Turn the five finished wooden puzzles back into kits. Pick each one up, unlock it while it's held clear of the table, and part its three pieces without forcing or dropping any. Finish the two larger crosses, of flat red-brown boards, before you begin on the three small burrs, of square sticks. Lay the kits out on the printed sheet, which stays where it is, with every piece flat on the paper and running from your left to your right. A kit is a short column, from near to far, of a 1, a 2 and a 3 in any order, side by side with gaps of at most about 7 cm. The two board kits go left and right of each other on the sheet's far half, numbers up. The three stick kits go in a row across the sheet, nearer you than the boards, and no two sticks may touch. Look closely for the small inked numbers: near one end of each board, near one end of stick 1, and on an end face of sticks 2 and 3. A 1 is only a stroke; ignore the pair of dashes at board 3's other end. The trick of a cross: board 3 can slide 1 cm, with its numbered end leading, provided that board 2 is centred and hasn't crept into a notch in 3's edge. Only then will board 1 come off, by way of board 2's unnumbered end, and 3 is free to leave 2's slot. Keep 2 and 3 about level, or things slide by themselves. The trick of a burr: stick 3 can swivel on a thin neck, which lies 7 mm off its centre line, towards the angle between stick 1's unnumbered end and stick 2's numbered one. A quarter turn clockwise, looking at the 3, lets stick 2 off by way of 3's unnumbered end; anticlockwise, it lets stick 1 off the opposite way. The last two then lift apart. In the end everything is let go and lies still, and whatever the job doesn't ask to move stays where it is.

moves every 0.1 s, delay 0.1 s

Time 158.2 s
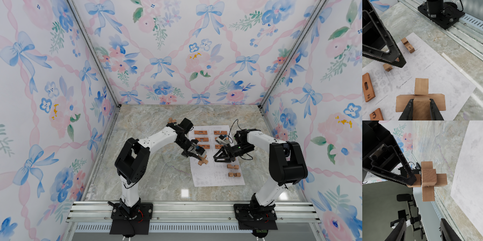C551 R548690332407530479529595507041 L532692333571560464441523422018

L501497500
hold
hold
hold
hold
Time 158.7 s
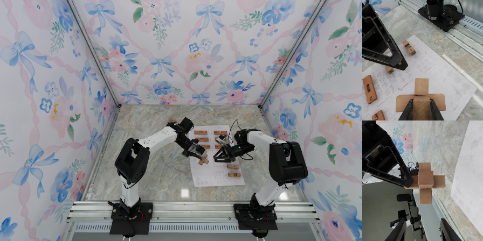C551 R548690332407530479529595507041 L533691333572559463441524423018

hold
R497502500500501500516
R494505499501501501516
R487507498501502502509
R482506500503503503500
R479501502504504504500
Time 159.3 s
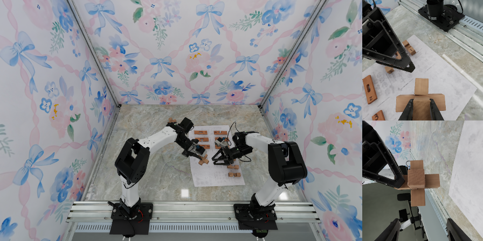C551 R546695329408531477531595504056 L533691333572559463441524423018

R478496506506504504500
R481492509506504504500
R485491511505503504500
R491490511504503504500
R494489509503502504500
